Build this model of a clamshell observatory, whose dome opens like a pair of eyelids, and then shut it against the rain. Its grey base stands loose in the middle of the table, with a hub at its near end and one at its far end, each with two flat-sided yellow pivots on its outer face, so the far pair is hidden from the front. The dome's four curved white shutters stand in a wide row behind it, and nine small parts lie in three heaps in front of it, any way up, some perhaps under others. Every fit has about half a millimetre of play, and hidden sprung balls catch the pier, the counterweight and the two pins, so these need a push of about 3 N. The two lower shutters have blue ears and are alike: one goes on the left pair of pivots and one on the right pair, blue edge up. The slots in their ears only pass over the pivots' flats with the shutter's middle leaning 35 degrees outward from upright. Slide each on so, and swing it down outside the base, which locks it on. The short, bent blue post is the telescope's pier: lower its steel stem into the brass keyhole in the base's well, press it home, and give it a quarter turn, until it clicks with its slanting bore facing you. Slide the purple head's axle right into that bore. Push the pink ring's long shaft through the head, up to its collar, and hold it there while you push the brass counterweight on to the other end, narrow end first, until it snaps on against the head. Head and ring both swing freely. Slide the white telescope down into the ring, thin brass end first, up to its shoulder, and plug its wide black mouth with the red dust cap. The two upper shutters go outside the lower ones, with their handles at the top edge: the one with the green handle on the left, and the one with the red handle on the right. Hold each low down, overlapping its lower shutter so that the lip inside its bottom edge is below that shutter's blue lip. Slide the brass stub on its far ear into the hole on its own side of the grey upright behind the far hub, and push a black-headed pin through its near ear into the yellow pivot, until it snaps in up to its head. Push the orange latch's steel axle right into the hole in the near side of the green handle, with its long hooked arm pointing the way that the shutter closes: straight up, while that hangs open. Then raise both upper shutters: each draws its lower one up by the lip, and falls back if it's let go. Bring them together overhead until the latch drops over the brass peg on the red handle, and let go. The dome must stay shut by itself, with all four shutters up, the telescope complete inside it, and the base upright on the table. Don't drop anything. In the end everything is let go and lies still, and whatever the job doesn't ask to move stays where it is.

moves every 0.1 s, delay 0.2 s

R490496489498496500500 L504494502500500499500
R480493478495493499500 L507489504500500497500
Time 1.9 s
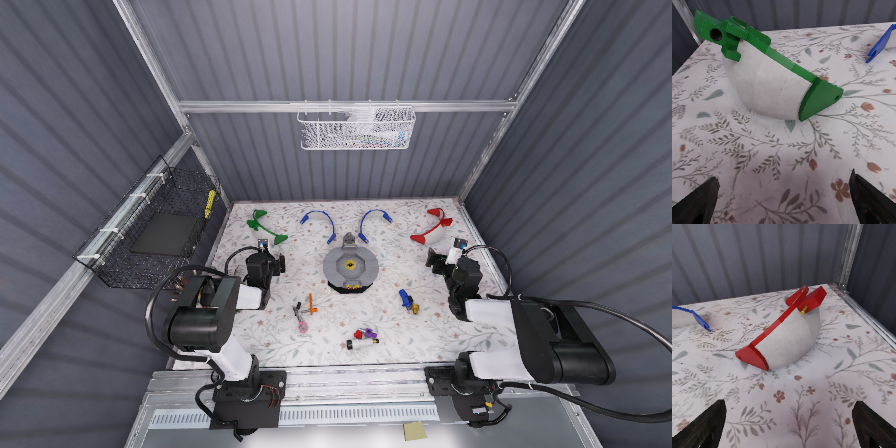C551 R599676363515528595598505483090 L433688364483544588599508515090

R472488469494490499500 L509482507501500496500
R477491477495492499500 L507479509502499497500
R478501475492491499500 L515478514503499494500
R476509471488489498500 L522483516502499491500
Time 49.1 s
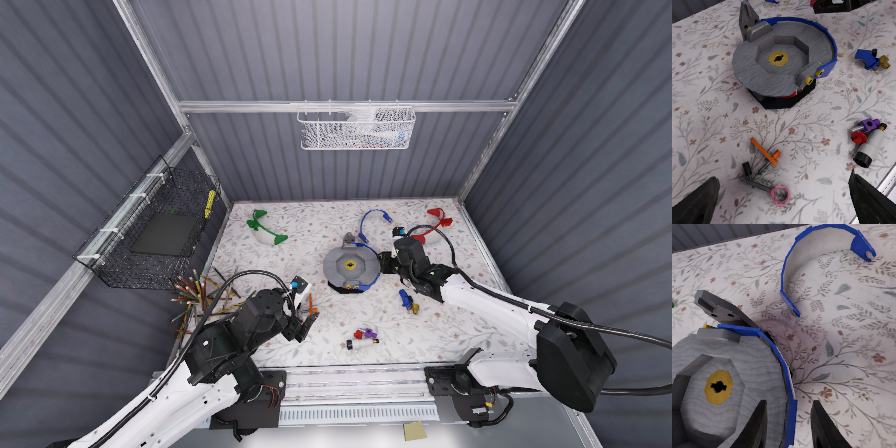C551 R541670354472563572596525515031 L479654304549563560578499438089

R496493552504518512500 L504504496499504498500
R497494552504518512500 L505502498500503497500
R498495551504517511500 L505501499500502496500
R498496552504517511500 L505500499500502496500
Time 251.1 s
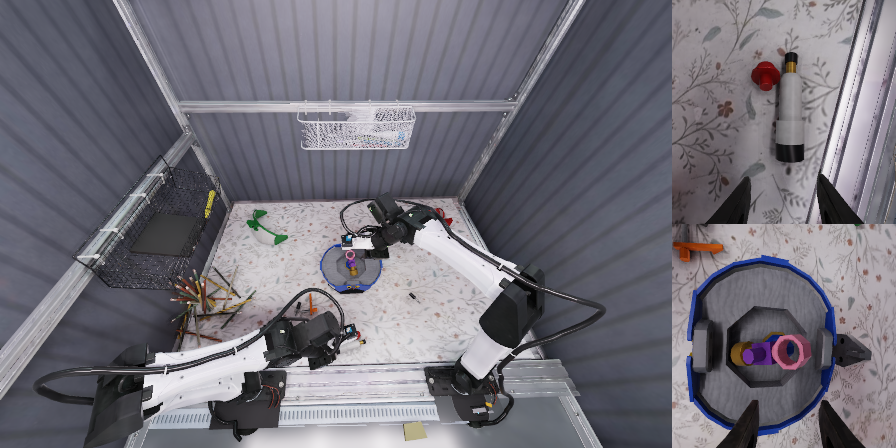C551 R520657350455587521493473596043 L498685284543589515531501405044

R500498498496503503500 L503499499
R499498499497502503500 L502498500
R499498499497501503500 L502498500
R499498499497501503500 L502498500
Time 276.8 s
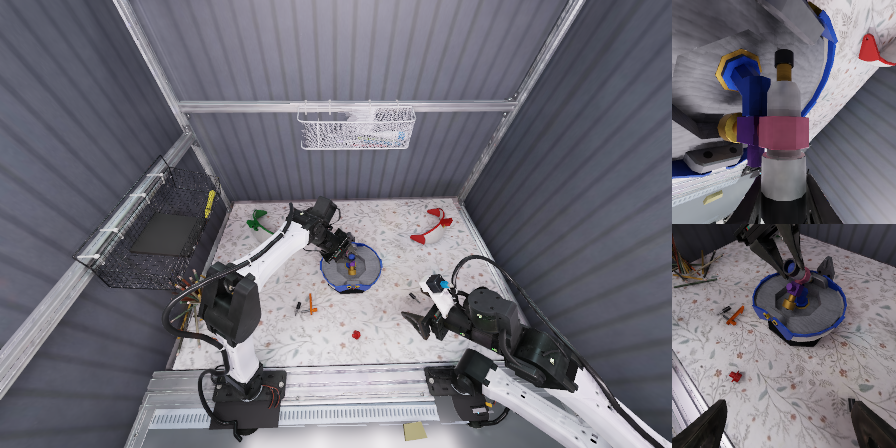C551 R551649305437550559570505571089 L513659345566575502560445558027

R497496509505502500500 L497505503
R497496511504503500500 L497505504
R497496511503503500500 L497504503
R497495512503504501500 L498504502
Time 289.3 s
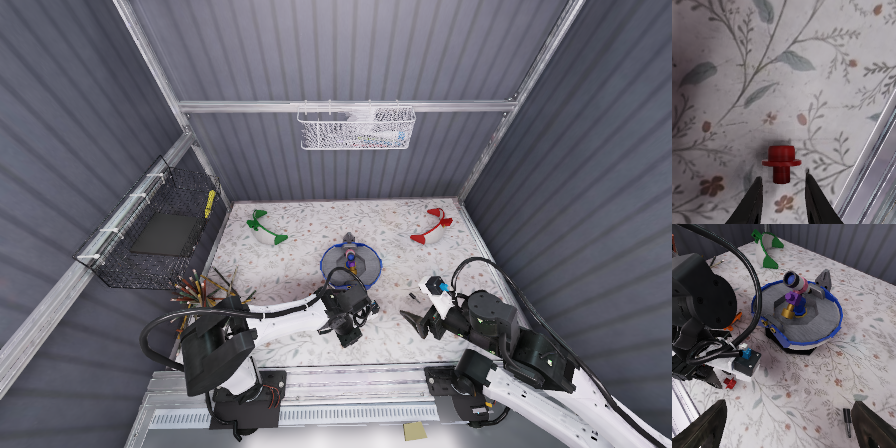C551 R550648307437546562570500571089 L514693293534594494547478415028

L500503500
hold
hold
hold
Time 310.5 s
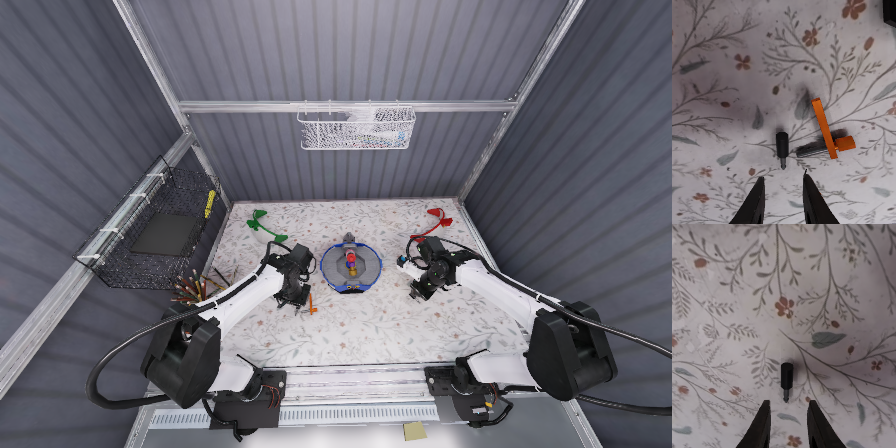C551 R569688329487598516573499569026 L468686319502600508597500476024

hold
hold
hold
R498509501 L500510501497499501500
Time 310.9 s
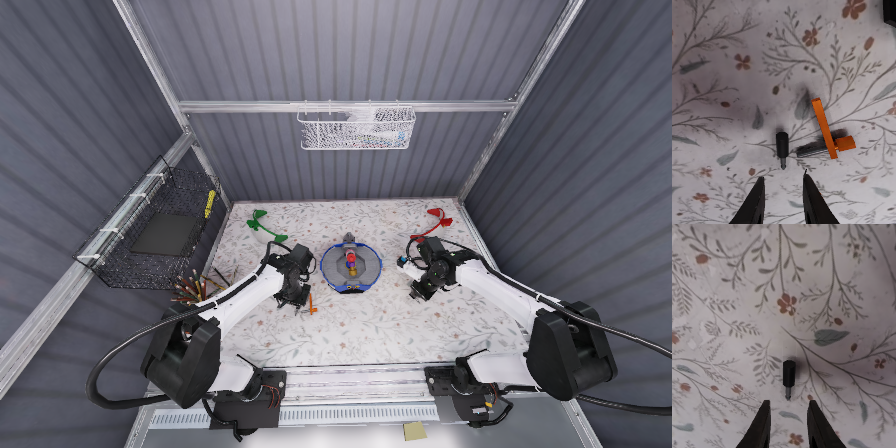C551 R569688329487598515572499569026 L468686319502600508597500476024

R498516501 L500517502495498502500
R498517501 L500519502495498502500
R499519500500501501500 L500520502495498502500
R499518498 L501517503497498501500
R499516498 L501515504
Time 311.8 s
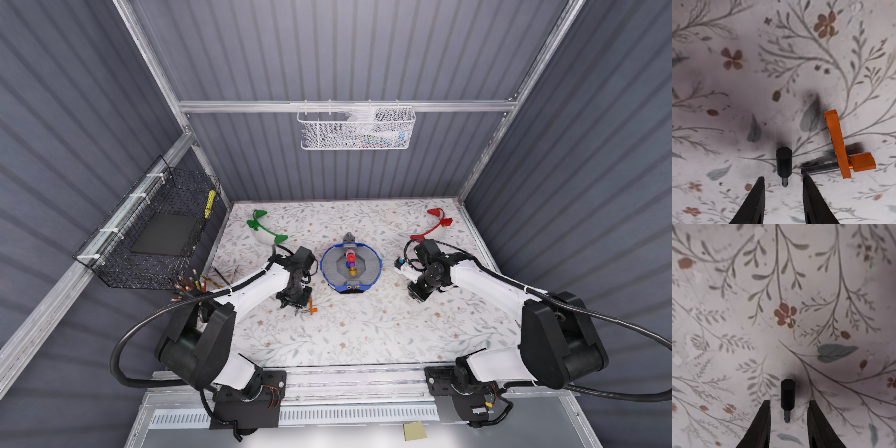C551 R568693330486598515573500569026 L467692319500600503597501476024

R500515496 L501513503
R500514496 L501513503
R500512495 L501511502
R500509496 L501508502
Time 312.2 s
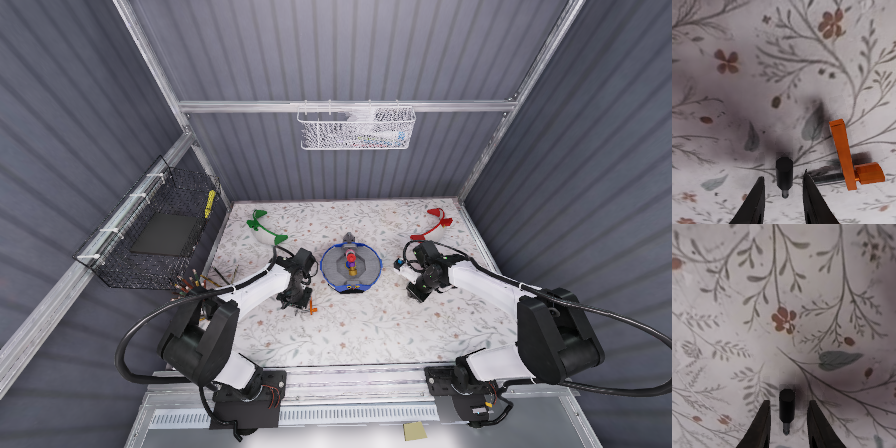C551 R568696331486598515573500569026 L467695319500600503597501477024

R501508495 L501506502
R501507494 L501506502
R501507494 L501506501
R501507494 L501505501
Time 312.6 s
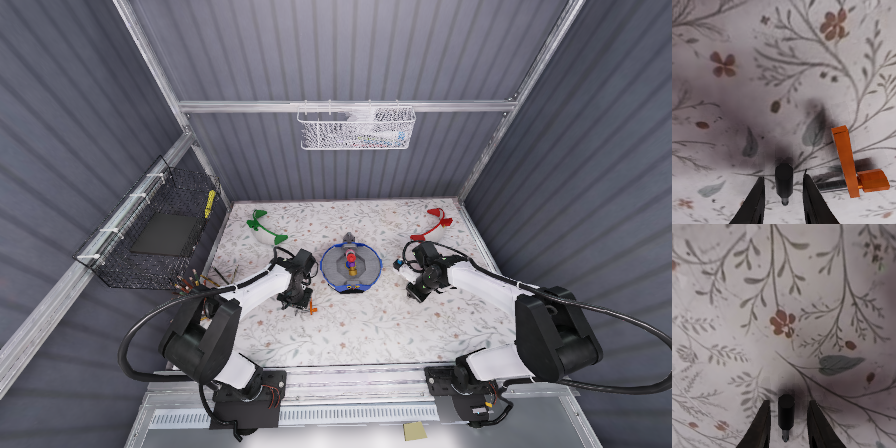C551 R568697331486598515573500568026 L467696319500600504597501477024

R501507494 L501503501
R501507494 L500503500
R501507494 L500503500
R501507494 L500503500
R501506494 L500503500
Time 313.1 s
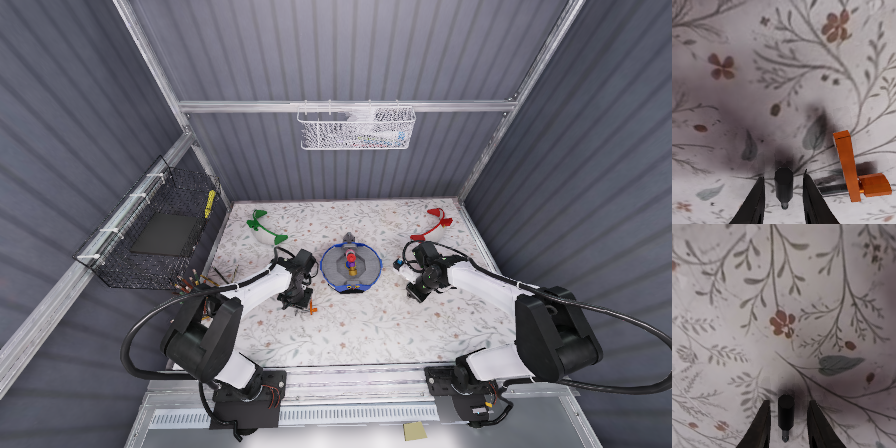C551 R568697331486598515573500568026 L467696319500600503597501477024

R500504497 L501503500
R500502499 L501503500
L501502500
hold
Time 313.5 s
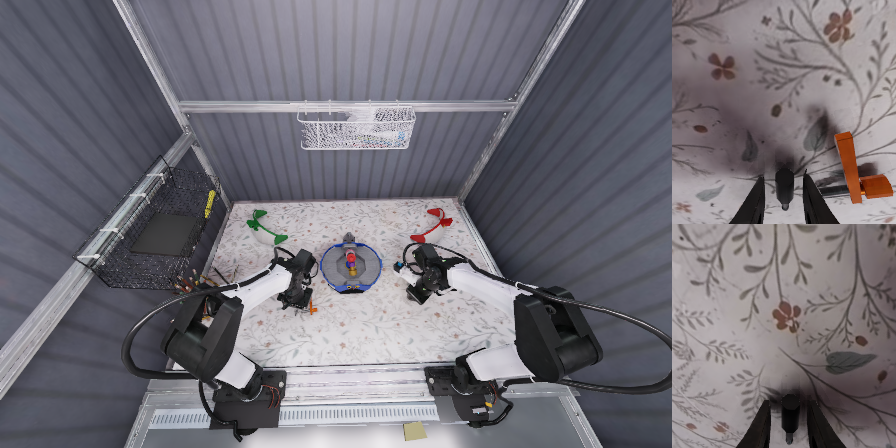C551 R568698330486598514573500568026 L467697319500600503597501477024

hold
hold
hold
hold
hold
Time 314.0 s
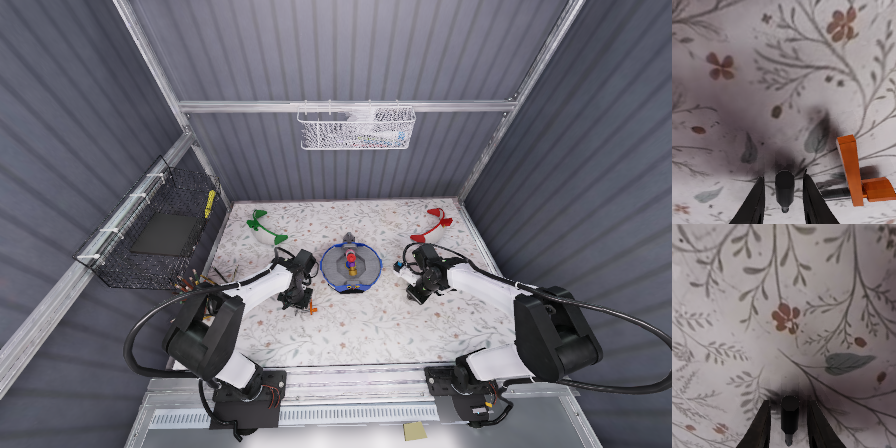C551 R568698330486598514573500568026 L467697319499600502597501478024

hold
R499500500500500500474 L501500500499500500476
R499500499500500500474 L501500500499500500476
R500500499500500500490 L501500501500500500490
R500500500500500500490 L501500501500500500490
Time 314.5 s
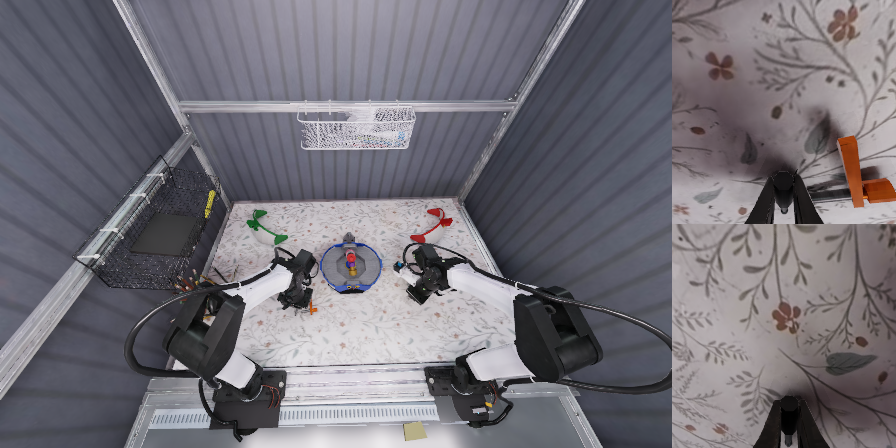C551 R568699330486598514573500568012 L467697319499600502597501478011

R499500500500500500490 L501500501500500500490
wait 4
R500490499 L501489499500501500490
R500480499500498499490 L500478498500502500490
R500476498500494499490 L500468491500506500490
R499472500501490499490 L498461485500510499490
R499476500502483499490 L498460475500516499490
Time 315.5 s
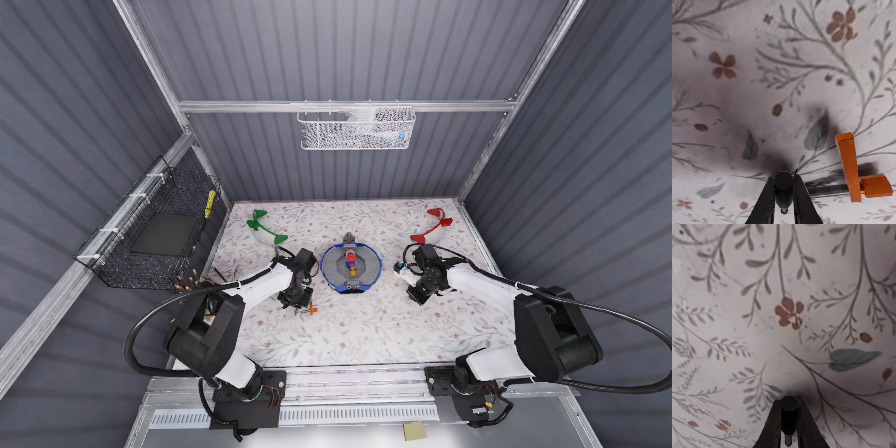C551 R568698328487598512573501568012 L467696319499600501598501478011

R500482498501478499490 L499463469500522500490
R500487496501474499490 L501469467499526500490
R500489496501472499490 L501473468499528501490
R499489497502471500490 L502478471499528501490
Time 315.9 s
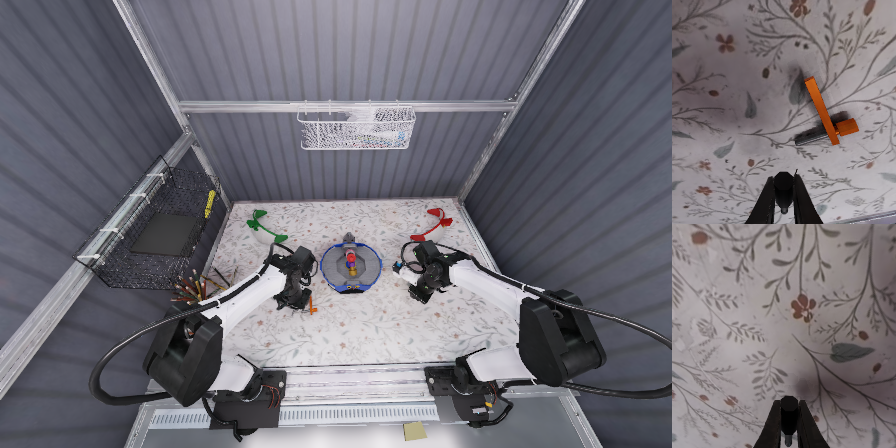C551 R568694328486599510563501578012 L468685314500600503594501465011

R499490498502470500490 L504480474499528501490
R499490499502470501490 L506482477499528500490
R500491499501470501490 L508483480500528500490
R500492498501470501490 L510484483501529499490
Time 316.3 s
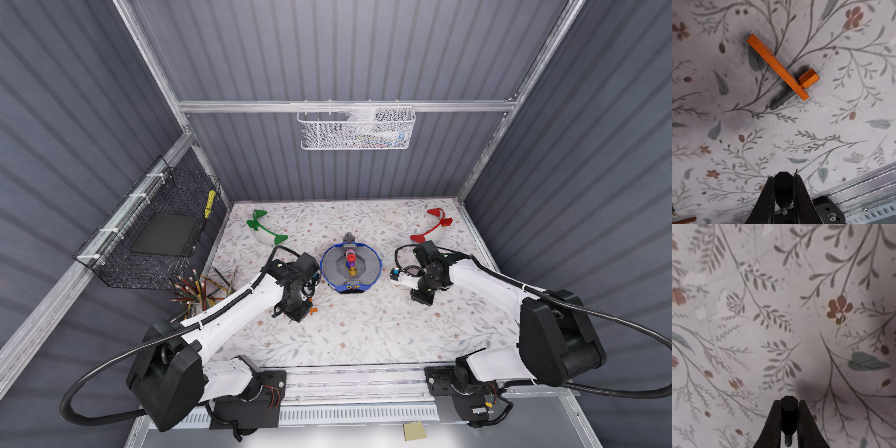C551 R567694326485599506544502590012 L469681306500600502583501445011

R500493497500470501490 L512486485501529499490
R501493496500470501490 L513488488501528499490
R501493496500470502490 L515490489501528499490
R502494496500471502490 L517492491501528499490
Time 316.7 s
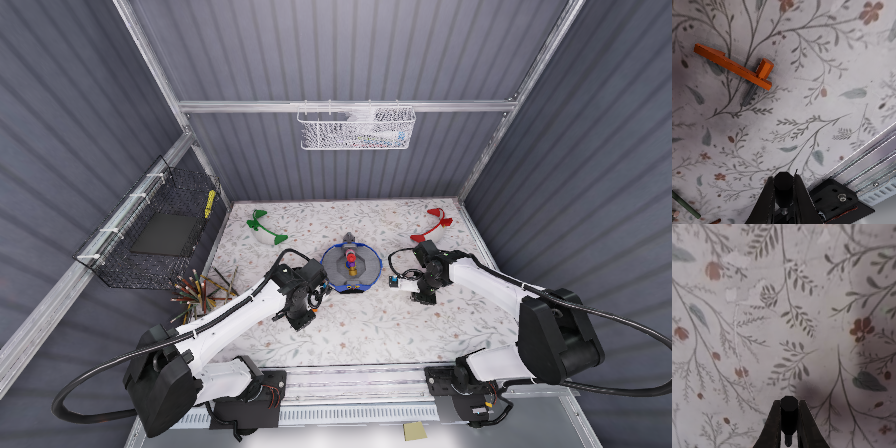C551 R566693325483598502517501599012 L473678301500600501566501425011

R502494495500471502490 L518495493501528499490
R501498496500474502490 L521499495500528499490
R501502496500476503490 L523501497500528499490
R501512497500482502490 L528504501501529498490
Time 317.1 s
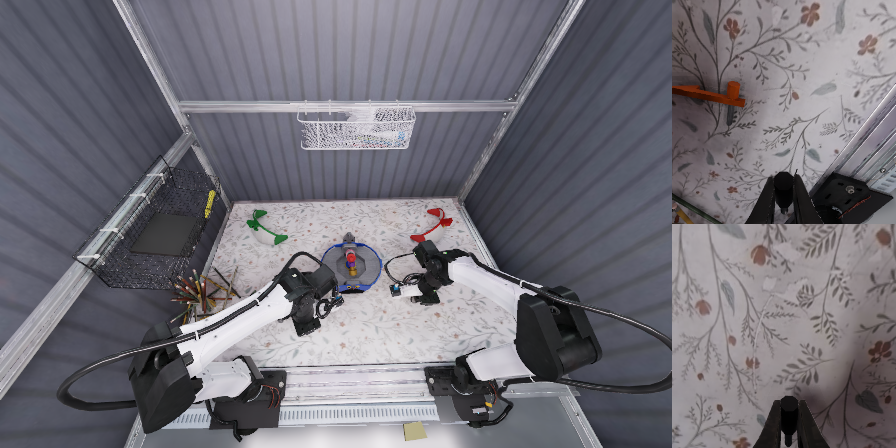C551 R566693323481598496486501599012 L479677297500600501541501409011

R502521498500488502490 L532505503502529497490
R502518497500493501490 L536508506502529497490
R503510498499496501490 L540510508503529497490
R502502501 L542513511503527496490
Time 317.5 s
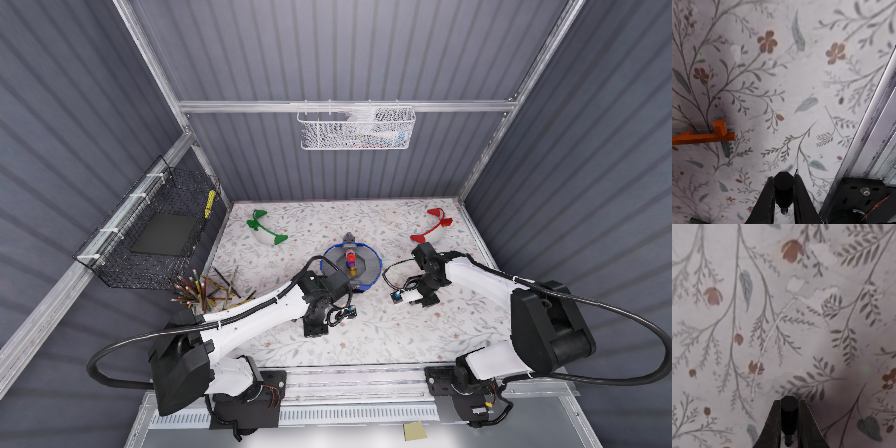C551 R566698322481598493470501595012 L487680297498600499515499401011

R502502499 L543515513503526496490
R503502499 L534511512502520496490
R503502499 L530511511502517496490
R503502499 L525510510502515496490
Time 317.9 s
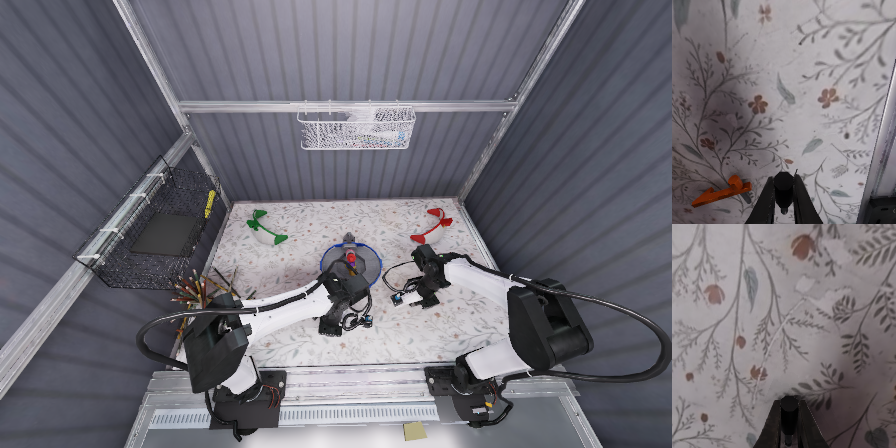C551 R566699322480598493468501595012 L498686299498600499491499400011

R503502499 L523511508502513497490
R503502499 L520509507502511497490
R503502499 L515508505502508497490
R502502499 L512506504502506497490
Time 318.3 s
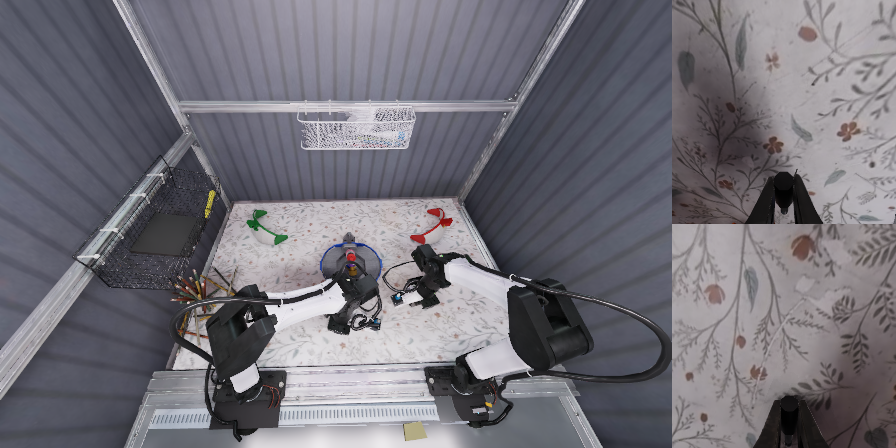C551 R566699322480598493468501595012 L504692301499600499479499402011

R503502499 L509505503502505497490
R503502499 L507506502502505498490
R502502499 L505506501501504498490
R502502499 L503508500501504499490
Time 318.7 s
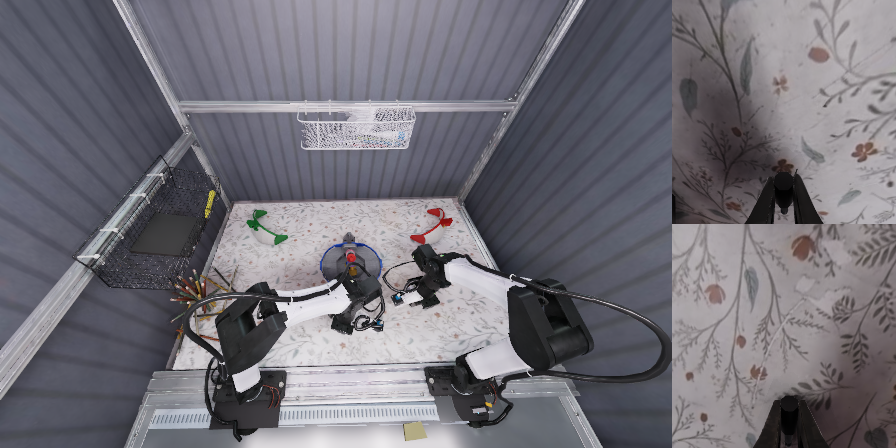C551 R566699322480598492468501595012 L507695303500600500476500403011

R503502499 L502509499501504500490
R503502499 L500508498500504500490
R502502499 L499505498500503500490
R502502499 L498502498
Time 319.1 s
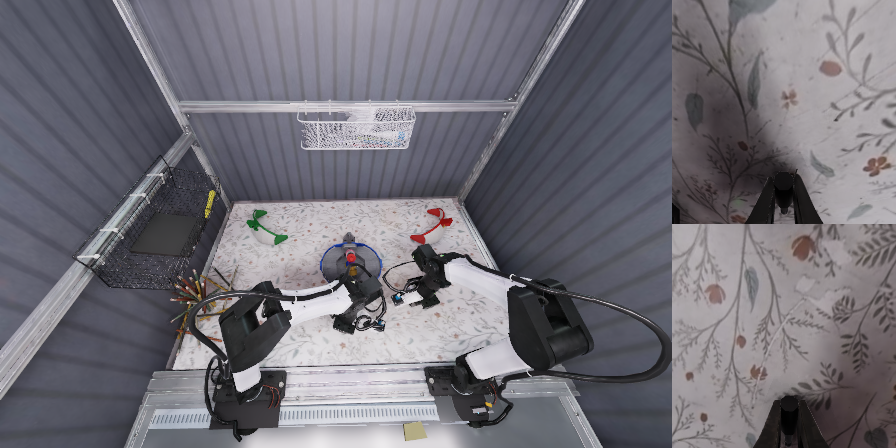C551 R566699322480598492468501595012 L509697304502600501475501403011

R503502499 L498501498
R503502499 L498501497
R502502499 L497501497
R502502499 L497500497
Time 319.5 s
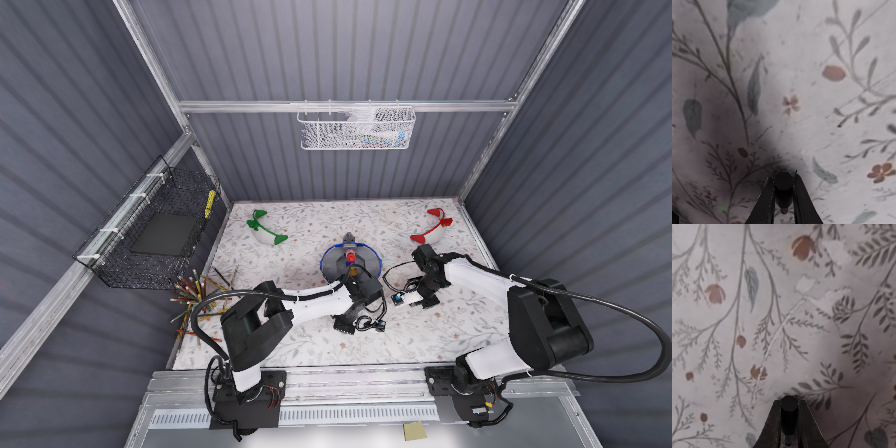C551 R566699322480598492468501595012 L509698304502600501474501403011

R502502499 L497500497
R503502499 L497500497
R503502499 L497500497
R502502499 L497501497
R502502499 L497501497
R501500498499500500514 L499500499500501500514
R499499498499500501514 L500499500500500500514
R499499498499500501511 L500499500500499500512
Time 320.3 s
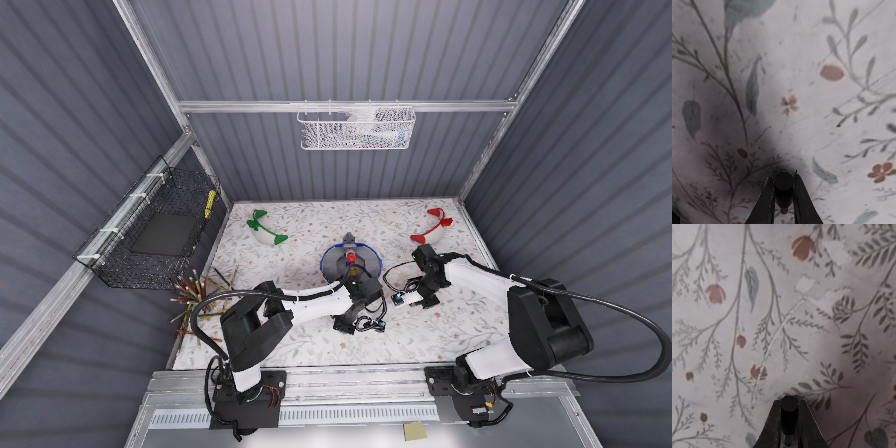C551 R566699322479598492468501595012 L509698304502600501473502404012

R500499496
R500499495
R500499495
R500499495 L499488499
R500499495 L499478499
R500499495 L497468501500494500500
R500499495 L498460504501490497500
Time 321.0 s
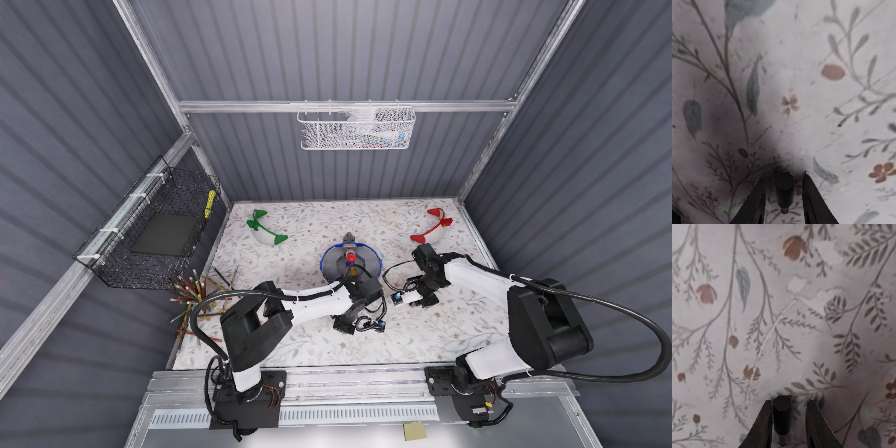C551 R565699323479598494468499595024 L509697303501600501473501404024

R500499495 L494457506502483496500
R500499495 L490459507503478496500
R500499495 L487464509502474496500
R500499495 L486468509502472496500
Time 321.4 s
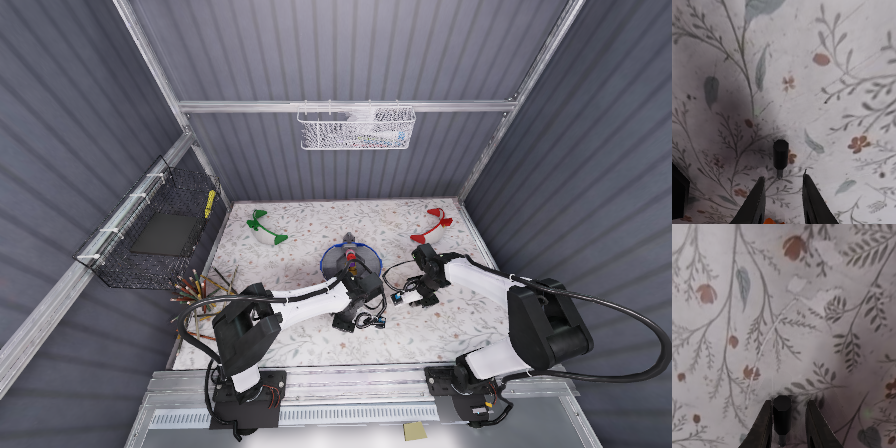C551 R565699323479598494468499595024 L508691303501600501478501402024

R500499495 L487470510502471496500
R500499495 L488471510503471495500
R500499495 L488472511503471495500
R500499495 L488473511504471495500
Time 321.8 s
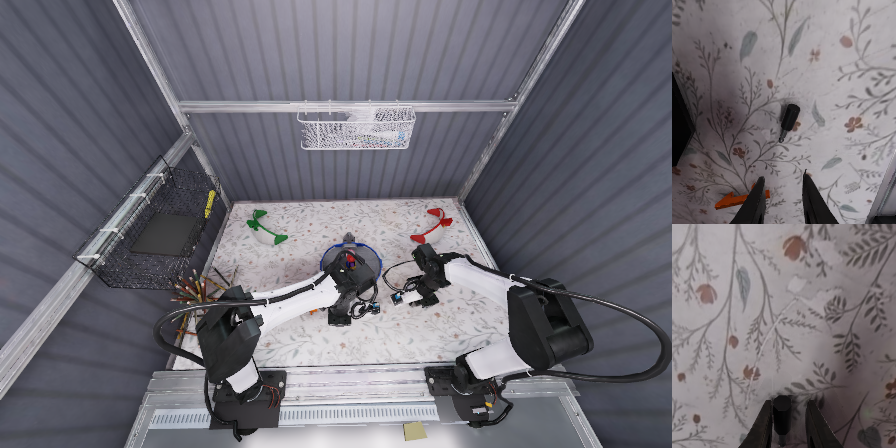C551 R565699323479598494468499595024 L503683305502600502506502400024

R498488495499501500500 L487476511503470495500
R497478494 L487478511503470495500
R488468492502504502500 L487481511503470495500
R478459492506506504500 L487483510503471495500
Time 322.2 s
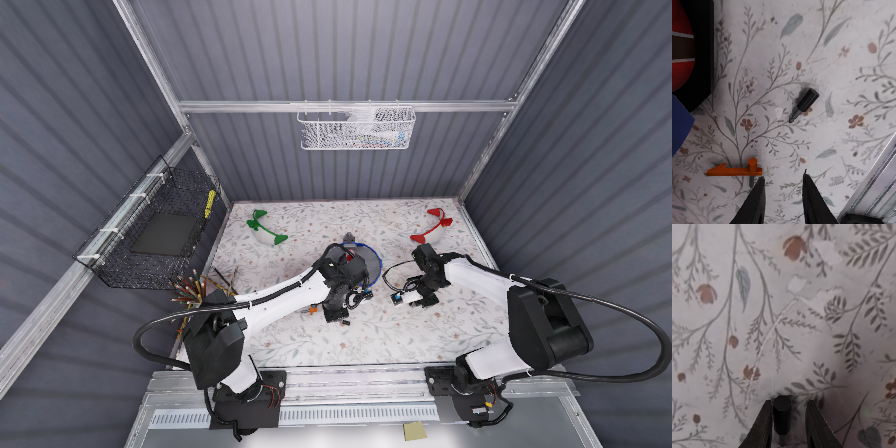C551 R565698322479598493468499595024 L499678308504600505532503405024

R466460489509510507500 L487487509503472495500
R461466487509513509500 L486490508503474496500
R467475488507514509500 L488492506502478496500
R467483487505516511500 L489493508503478496500
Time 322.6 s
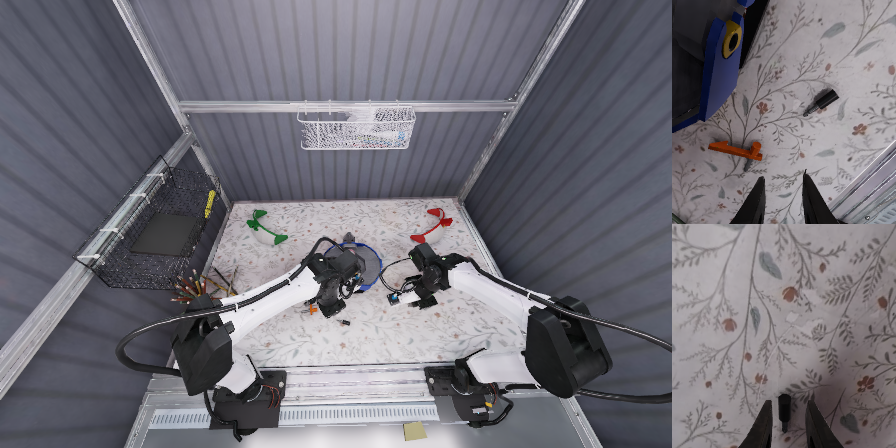C551 R558689320475597501471492595024 L495675310506600507556503417024

R465486488505518514500 L489494509503477496500
R468487492505515513500 L490494508503480496500
R464486494505516516500 L491495510504479496500
R459486496505517519500 L490496511504477495500
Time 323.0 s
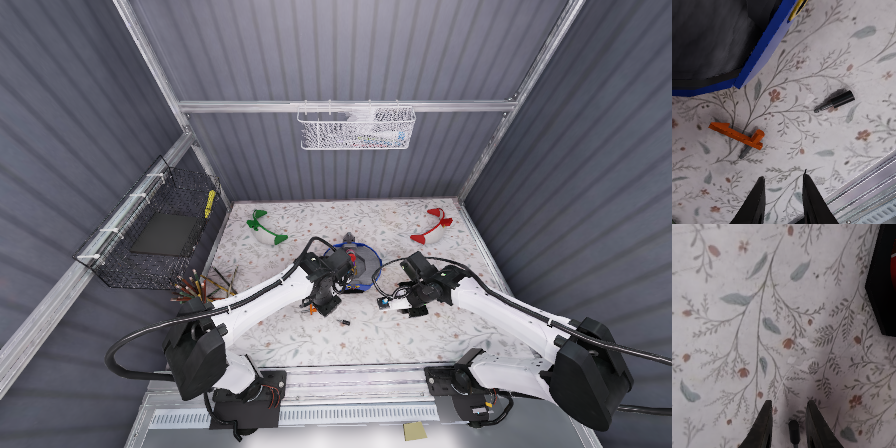C551 R548686314468594509482485597024 L491675311506600508571501430024

R467488497504514516500 L492495510504481496500
R466488498503515519500 L491497511505479495500
R462487500502516522500 L491498512505477495500
R455490496501516525500 L488501513505473495500
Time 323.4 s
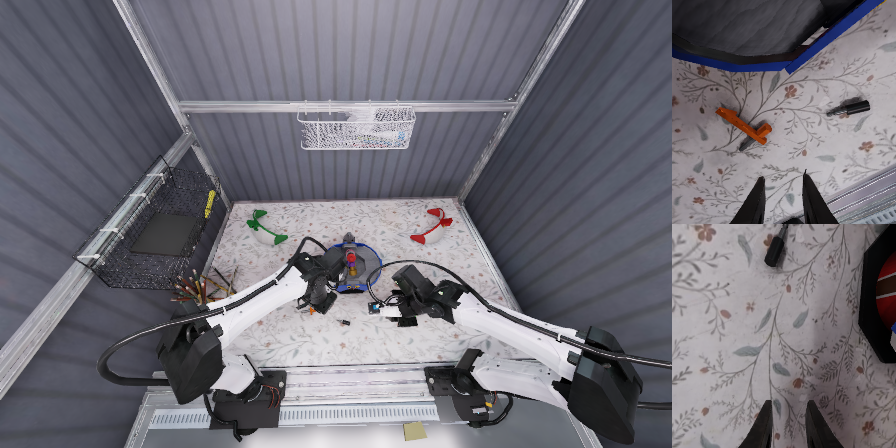C551 R539685310458590514495482598024 L488676312506599509583500444024

R451489496499516528500 L487502515505472494500
R450488499498517530500 L488504515506471494500
R451487501497517530500 L488505515506472494500
R460485505498513525500 L493501514506479495500
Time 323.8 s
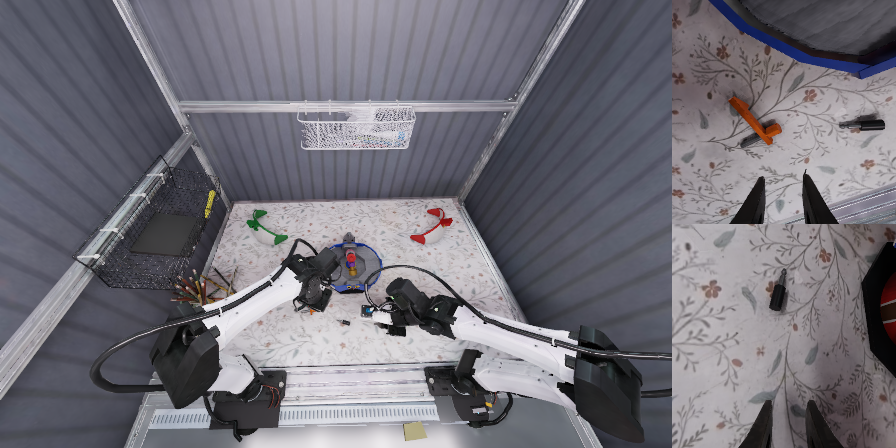C551 R530688305446582518509485598024 L484679314506599510594498465024

R463484506498511523500 L495500514506481495500
R465483507499510523500 L495500514506483495500
R467485503499508521500 L494501513506483496500
R471485502499507519500 L494501512506485496500
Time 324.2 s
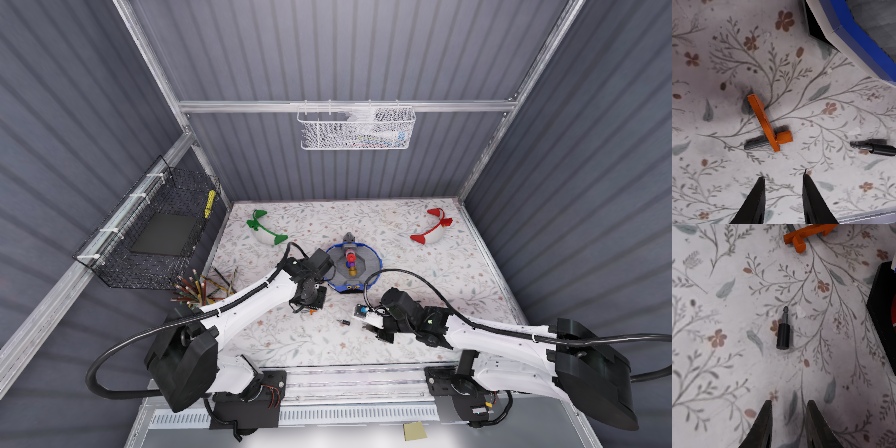C551 R521691303435574520523493597024 L481682315506599512599496485024

R476480505501506517500 L495500512506486497500
R480478508503504514500 L495500512506487497500
R485479508503503511500 L495500512506487497500
R488481507503502509500 L495501512505488497500
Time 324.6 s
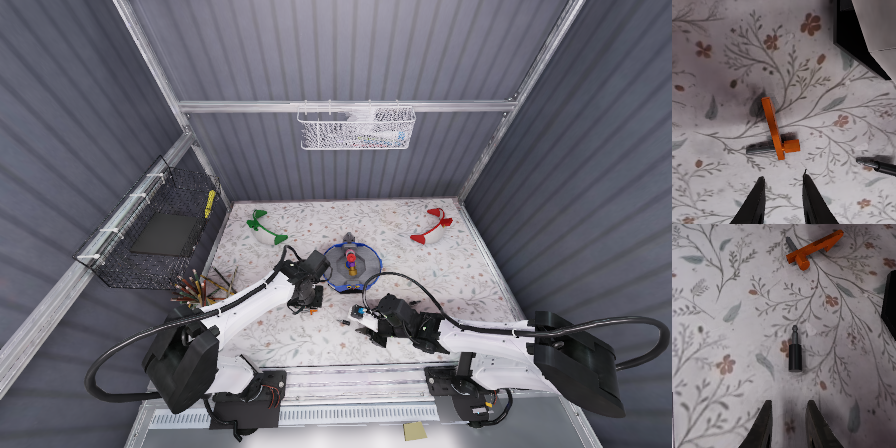C551 R516693302429568521528500596024 L479684316506599514600494497024

R489483506503502508500 L495501512505488497500
R490484505503501507500 L496500512506489497500
R491484505503501507500 L497498510505492498500
R491485505503501506500 L498496509505494498500
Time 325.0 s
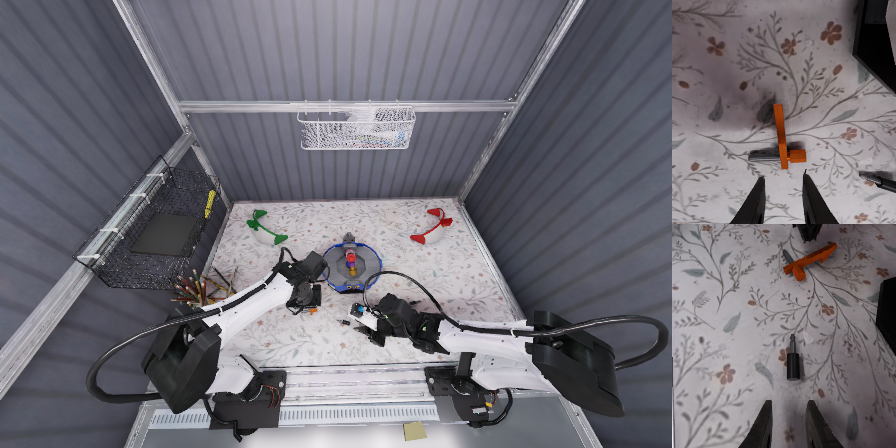C551 R515692302428566522530501595024 L477687317506599515599492507024

R491485505503501506500 L499494510505496498500
R491485505503501506500 L498494509505497499500
R491485505503501506500 L498494508505497499500
R491485505503501506500 L498494507504497499500
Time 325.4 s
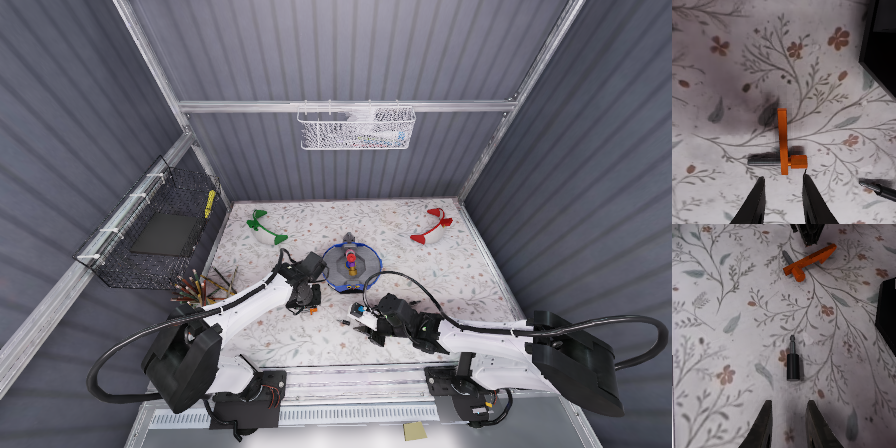C551 R515691302428565522530501595024 L477688318507598516599491511024

R492485504503501506500 L498494507504497499500
R493487504503501505500 L498493507504497499500
R494489503503501504500 L498493507504498499500
R496490503502501503500 L498493507504498499500
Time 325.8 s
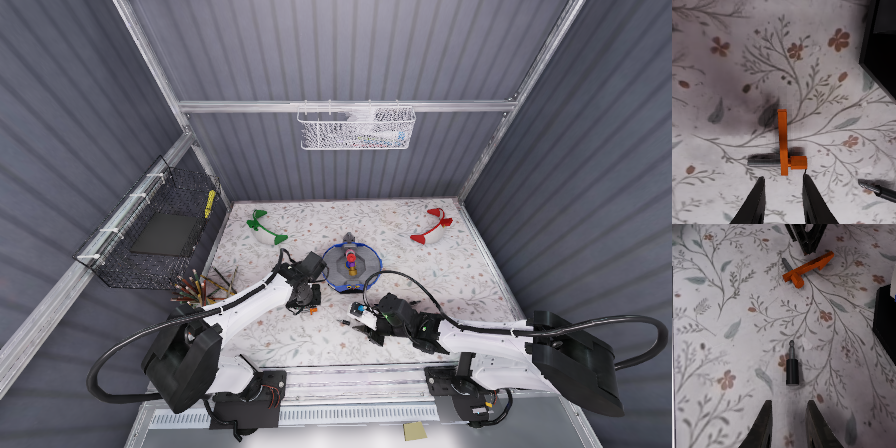C551 R514690303426564523530501595024 L477688318507598516599491511024

R497491503502501503500 L498493507504498499500
R498492504502501502500 L498494507504498499500
R498492504502501502500 L499493507504498499500
R498492504502501502500 L499494506504498500500
